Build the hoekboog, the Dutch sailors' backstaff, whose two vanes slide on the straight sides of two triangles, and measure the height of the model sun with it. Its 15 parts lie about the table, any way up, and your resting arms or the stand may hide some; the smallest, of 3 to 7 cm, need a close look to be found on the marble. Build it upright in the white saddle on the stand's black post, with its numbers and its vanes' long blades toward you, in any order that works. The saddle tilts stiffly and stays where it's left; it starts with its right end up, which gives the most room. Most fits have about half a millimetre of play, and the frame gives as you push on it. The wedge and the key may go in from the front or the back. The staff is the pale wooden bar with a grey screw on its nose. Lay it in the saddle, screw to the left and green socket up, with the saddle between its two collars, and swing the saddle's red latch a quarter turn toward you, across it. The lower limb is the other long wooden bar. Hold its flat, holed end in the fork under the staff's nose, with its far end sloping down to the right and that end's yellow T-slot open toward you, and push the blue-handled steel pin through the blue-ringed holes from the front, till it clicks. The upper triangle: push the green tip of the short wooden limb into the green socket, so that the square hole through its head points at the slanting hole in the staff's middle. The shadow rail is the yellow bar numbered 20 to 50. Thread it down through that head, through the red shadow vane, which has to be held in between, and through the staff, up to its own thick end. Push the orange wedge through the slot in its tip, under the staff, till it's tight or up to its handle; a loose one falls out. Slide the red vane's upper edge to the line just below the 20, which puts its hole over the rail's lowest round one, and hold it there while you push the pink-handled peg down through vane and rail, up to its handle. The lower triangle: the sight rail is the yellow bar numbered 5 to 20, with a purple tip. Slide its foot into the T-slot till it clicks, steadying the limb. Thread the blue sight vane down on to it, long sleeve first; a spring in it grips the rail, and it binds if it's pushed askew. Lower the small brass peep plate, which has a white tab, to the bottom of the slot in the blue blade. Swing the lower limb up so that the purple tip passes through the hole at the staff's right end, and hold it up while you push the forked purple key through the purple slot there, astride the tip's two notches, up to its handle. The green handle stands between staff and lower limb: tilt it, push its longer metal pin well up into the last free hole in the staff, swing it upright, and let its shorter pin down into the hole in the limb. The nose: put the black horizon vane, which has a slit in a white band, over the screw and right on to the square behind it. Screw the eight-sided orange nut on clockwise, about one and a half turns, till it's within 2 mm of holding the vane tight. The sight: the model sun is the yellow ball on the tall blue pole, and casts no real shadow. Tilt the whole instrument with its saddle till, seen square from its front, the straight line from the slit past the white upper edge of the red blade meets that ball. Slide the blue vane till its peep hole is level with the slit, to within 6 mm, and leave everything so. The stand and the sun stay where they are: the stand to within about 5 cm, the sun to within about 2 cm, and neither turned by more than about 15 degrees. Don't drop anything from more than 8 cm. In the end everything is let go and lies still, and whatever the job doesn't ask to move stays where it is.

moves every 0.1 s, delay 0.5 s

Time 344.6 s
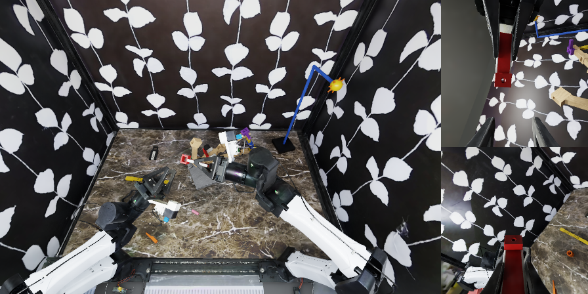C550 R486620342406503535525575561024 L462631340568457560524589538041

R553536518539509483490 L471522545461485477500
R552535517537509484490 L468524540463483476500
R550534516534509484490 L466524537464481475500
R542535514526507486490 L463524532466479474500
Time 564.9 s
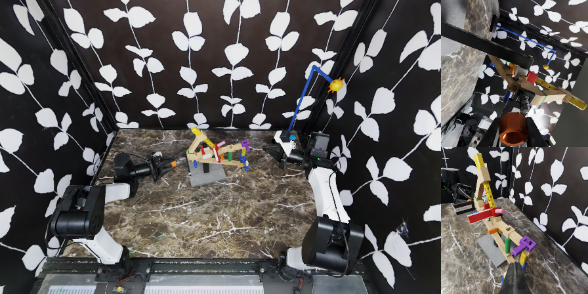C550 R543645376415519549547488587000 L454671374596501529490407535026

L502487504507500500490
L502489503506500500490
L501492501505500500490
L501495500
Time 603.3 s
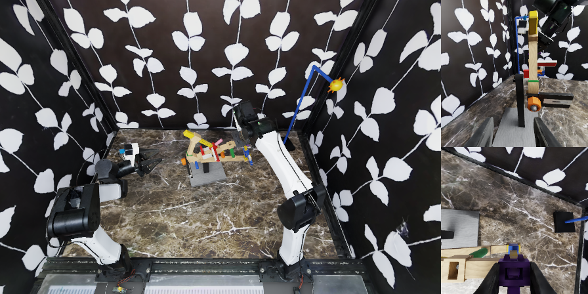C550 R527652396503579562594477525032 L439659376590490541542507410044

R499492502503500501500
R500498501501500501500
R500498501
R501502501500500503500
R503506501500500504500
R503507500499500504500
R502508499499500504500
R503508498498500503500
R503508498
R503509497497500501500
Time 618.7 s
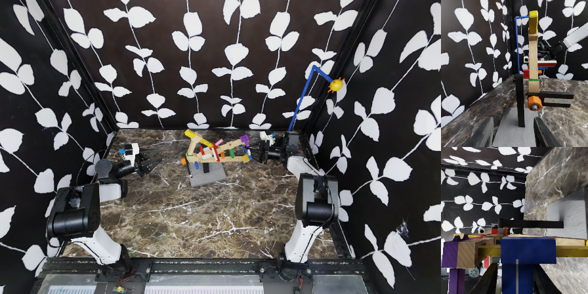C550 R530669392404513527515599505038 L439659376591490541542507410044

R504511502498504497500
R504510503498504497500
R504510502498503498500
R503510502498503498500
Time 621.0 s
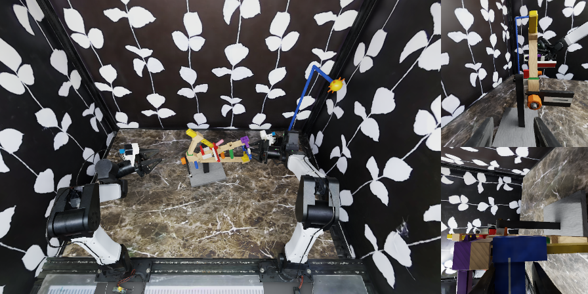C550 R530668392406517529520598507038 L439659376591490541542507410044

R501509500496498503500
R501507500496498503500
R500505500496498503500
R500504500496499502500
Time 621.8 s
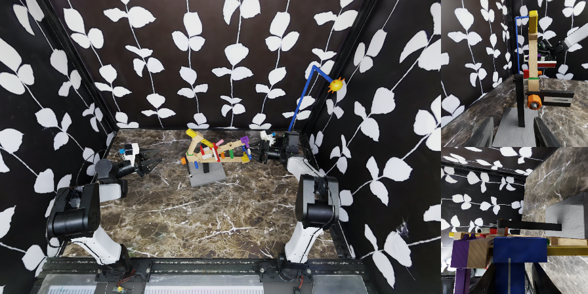C550 R530669392405514528517598509038 L439659376591490541542507410044

R500505499497499501500
R500504499
R500504500
R500503500
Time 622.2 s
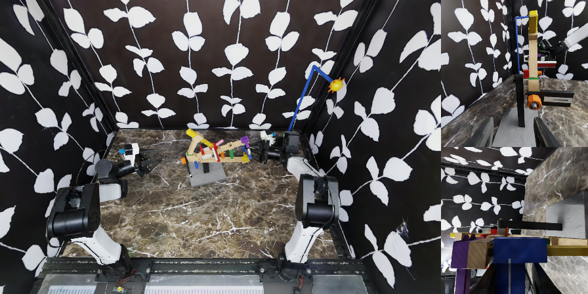C550 R530669392405513528516598508038 L439659376591490541542507410044

hold
hold
hold
hold
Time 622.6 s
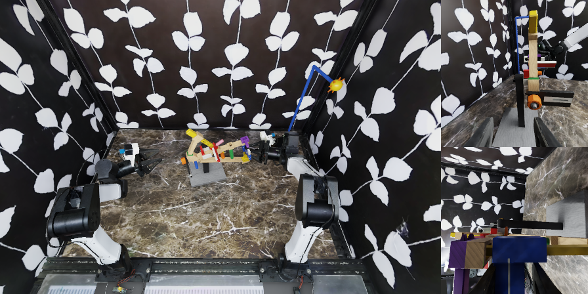C550 R530669392405513527515599507038 L439659376591490541542507410044

hold
hold
R501502502
R501505502500502499500
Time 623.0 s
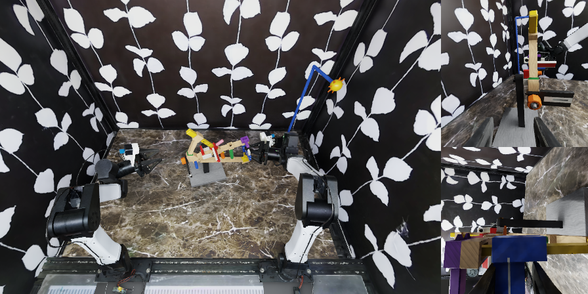C550 R530670391404513527515599505038 L439659376590490541542507410044

R501505502
R501503502
R501503501
R501502501
R501502501
R501500501
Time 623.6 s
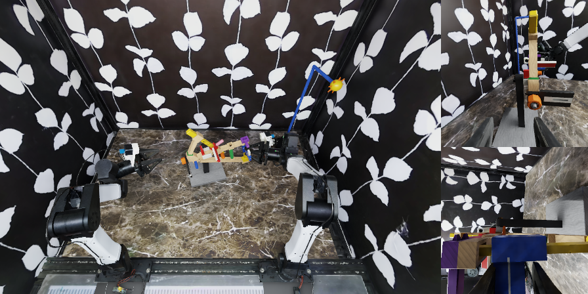C550 R530671391404513527515599505038 L439659376590490541542507410044

R500498501
R500498501
R501498501
R501498501
R500498501
R501498501
R501498501
hold
R500498500
R500498500
R500497499
R500497499
R500496499
R499496498
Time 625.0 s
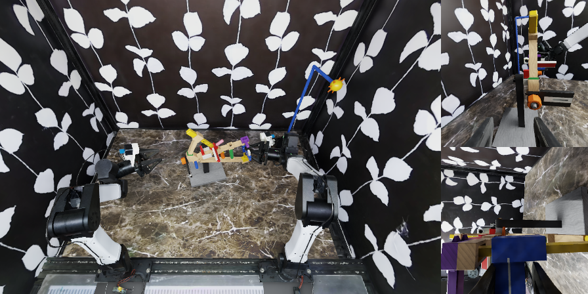C550 R530671392405513527515599504038 L439659376591490541542507410044

R499497498
R499497498
R499499499
hold
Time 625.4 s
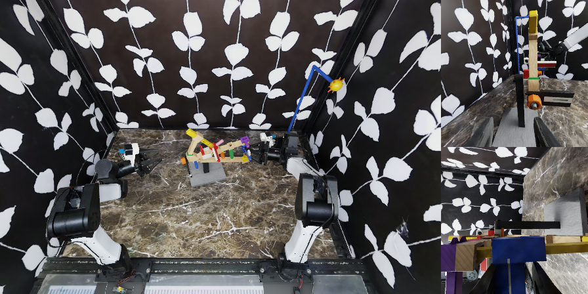C550 R530671392405514529516599503038 L439659376591490541542507410044

hold
R500500499
R501501499500500499500
R501501499500500499506
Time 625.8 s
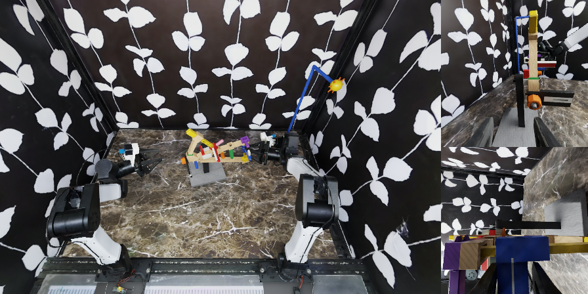C550 R530670392405514529516599504038 L439659376590490541542507410044

R501501499500500499506
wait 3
R501498501
R501497501
R501497502
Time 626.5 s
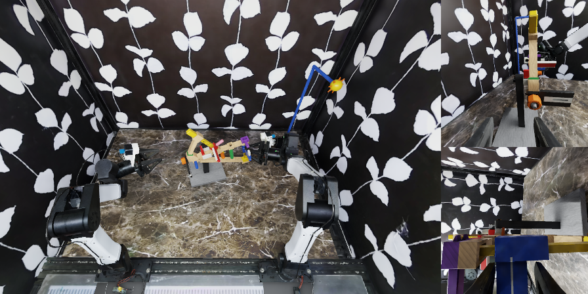C550 R530671392405514529516599504043 L439659376590490541542507410044

R501497502
R501497502
hold
hold
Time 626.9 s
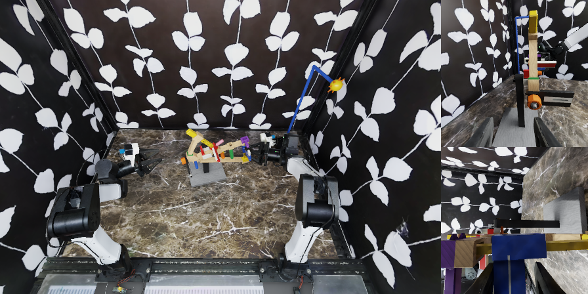C550 R530671391405515528517599504043 L439659376590490541542507410044

hold
hold
R502502496499499500500
R505504491498498499500
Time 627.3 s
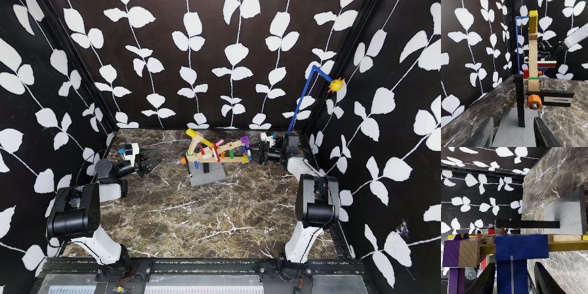C550 R530670391405515529517598504043 L439659376590490541542507410044

R512503487498497499500
R516502484497497500500
R512502485497497502500
R509504485496496503500
R507503487496496504500
R507500491498497504500
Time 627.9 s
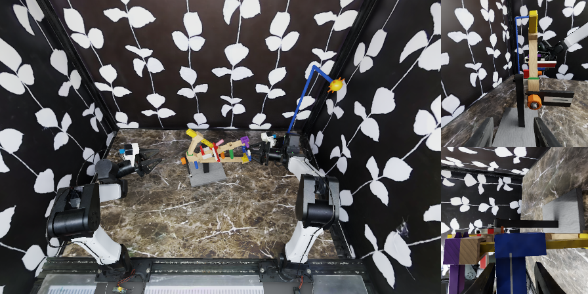C550 R532671391406516529518598504043 L439659376590490541542507410044

R508504493497498504500
R504509493495498505500
R503508497495498505500
R503507501496498505500
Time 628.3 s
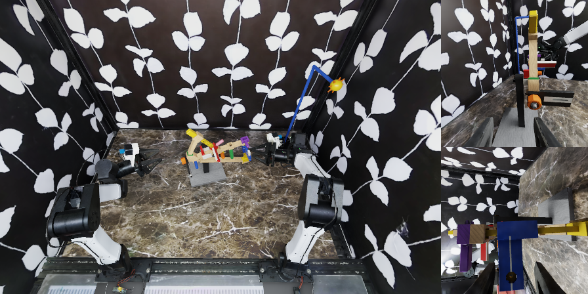C550 R537669389406519529521598505043 L439659376591490541542507410044

R504506504496499505500
R503507503496499505500
R501508501496499505500
R500508500496498505500
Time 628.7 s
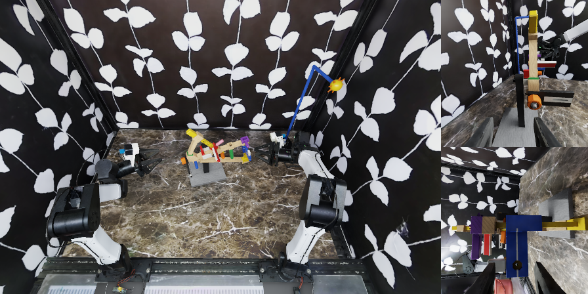C550 R540667387406519529522597507043 L439659376590490541542507410044

R499509500496498505500
R499509500495498505500
R499509500495498505500
R499508500495499504500
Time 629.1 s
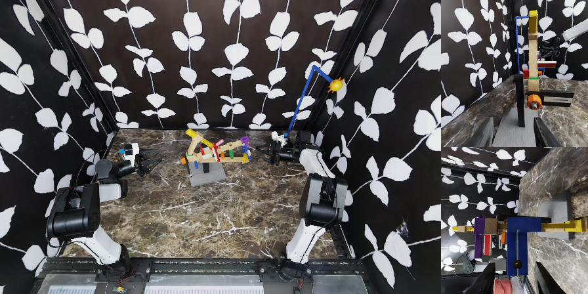C550 R541667388407519530522597508043 L439659376590490541542507410044

R499504500497499503500
hold
hold
hold
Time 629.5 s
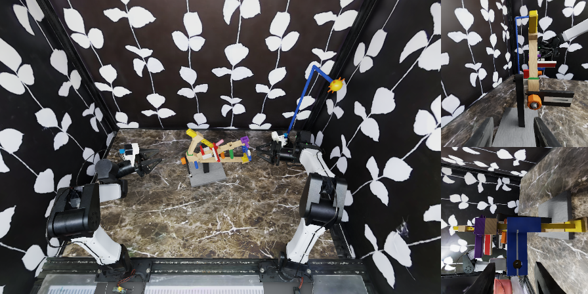C550 R541667388406518529521597508043 L439659376590490541542507410044

hold
hold
hold
hold
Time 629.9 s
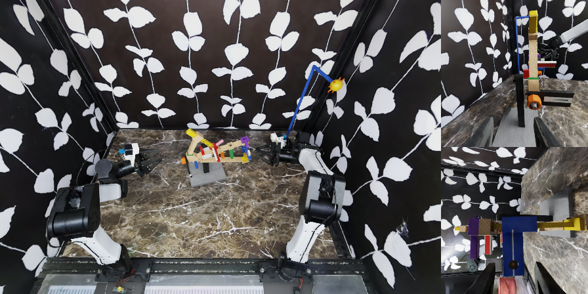C550 R541669388405516528518598505043 L439659376590490541542507410044

hold
hold
hold
hold
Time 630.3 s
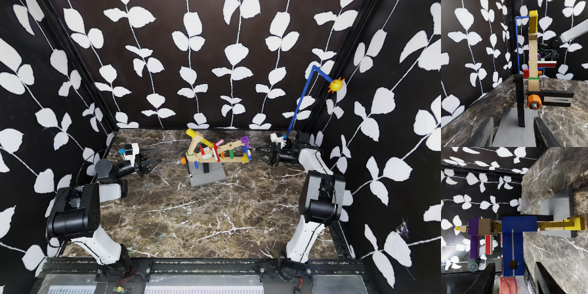C550 R541669388405516528518598505043 L439659376590490541542507410044

hold
hold
hold
hold
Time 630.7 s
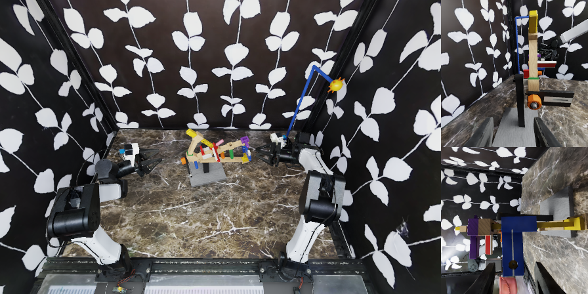C550 R541669388405516528518598505043 L439659376590490541542507410044

hold
hold
hold
hold
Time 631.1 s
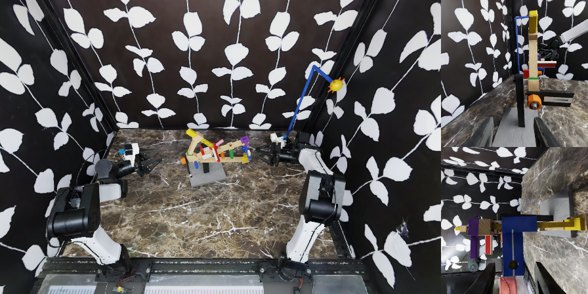C550 R541669388405516528518598505043 L439659376590490541542507410044

done
